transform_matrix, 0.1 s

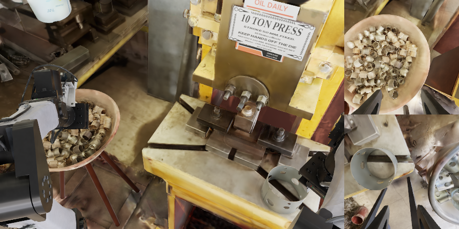R 314 -249 161, 15 -6 -99, -40 -92 -1, 40. L 286 398 102, 55 28 -78, 47 -88 1, 58. Camera -87 -100 757, 59 30 -76, 45 -89 0
right matrix: 0.904 -0.401 0.151 0.314 -0.397 -0.916 -0.056 -0.249 0.160 -0.010 -0.987 0.161; gripper: 0.040
left matrix: 0.690 0.467 0.553 0.286 0.371 -0.884 0.283 0.398 0.622 0.010 -0.783 0.102; gripper: 0.058

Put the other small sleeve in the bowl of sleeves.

right matrix: 0.899 -0.377 0.222 0.314 -0.365 -0.926 -0.092 -0.258 0.240 0.002 -0.971 0.173
left matrix: 0.688 0.467 0.555 0.287 0.371 -0.884 0.284 0.399 0.623 0.010 -0.782 0.103
